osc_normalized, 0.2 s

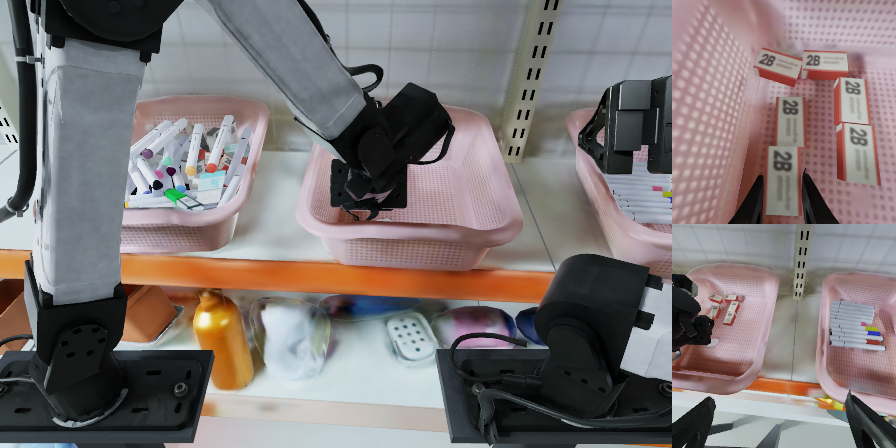R 108 -271 234, 84 3 -54, 3 -100 -1, 92. L 325 -46 26, 73 3 -68, 1 -100 -3, 25. Camera -246 -16 425, 78 2 -62, 1 -100 -2

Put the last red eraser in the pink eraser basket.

[0.000, 0.000, 0.000, 0.000, 0.000, 0.000, -1.00, 0.090, -0.040, 0.030, -0.029, -0.065, 0.007, 0.68]
